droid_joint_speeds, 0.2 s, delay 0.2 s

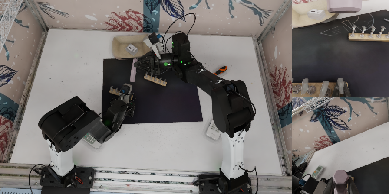R joints 24 128 91 17 -70 7, 426 61 187, -9 99 -11, 90 3 -44, 19. L joints -39 112 27 59 -19 -9, 352 93 27, 86 -28 -42, -30 -95 0, 5. Camera -41 17 891, 42 0 -91, 5 -100 2

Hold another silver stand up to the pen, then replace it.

[-0.25, -0.12, -0.13, -0.19, -0.02, -0.07, 0.93, 0.00, -0.09, -0.02, -0.03, 0.01, 0.00, 0.80]
